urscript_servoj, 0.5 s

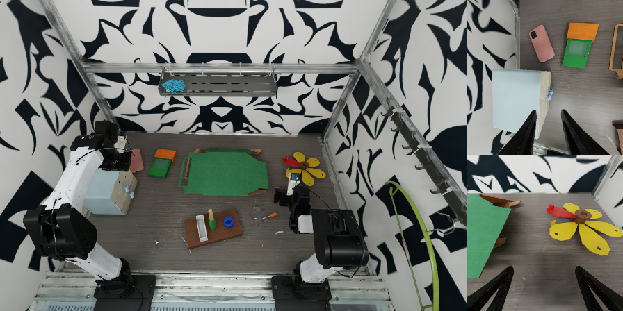R joints -1 91 20 40 -1 1, 372 -305 66, 86 0 -51, 0 -100 -1, 91. L joints 5 94 92 -65 -10 6, 376 369 220, 35 21 -92, 5 -98 -20, 40. Camera -114 -63 914, 62 0 -78, 1 -100 1
servoj([-0.0128, 1.5829, 0.3556, 0.7029, -0.0140, 0.0100]) # right
rq_move(0) # right
servoj([0.0805, 1.6465, 1.6011, -1.1339, -0.1718, 0.1128]) # left
rq_move(141) # left

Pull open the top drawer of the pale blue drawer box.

servoj([0.1658, 1.7376, 1.7037, -1.2978, -0.2045, 0.2080]) # left
rq_move(143) # left
